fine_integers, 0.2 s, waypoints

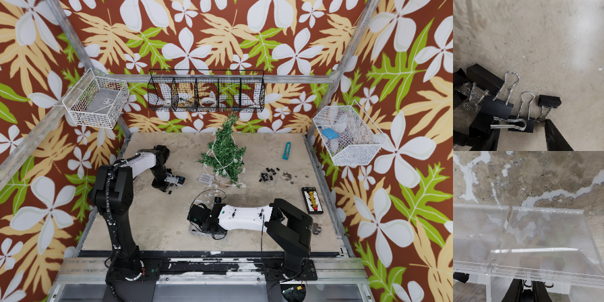R 162 -4 34, 27 5 -96, -8 -99 -8, 11. L 369 257 16, -2 0 -100, -99 15 2, 44. Camera -116 -51 891, 64 0 -77, 0 -100 0
16160,-393,3367,-30451,1456,-4072,1052,36863,25703,1616,20444,-23701,-176,4355

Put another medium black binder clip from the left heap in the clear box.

15892,-280,3067,-30500,1311,-3944,412,36903,25698,1615,20401,-23750,-156,4428
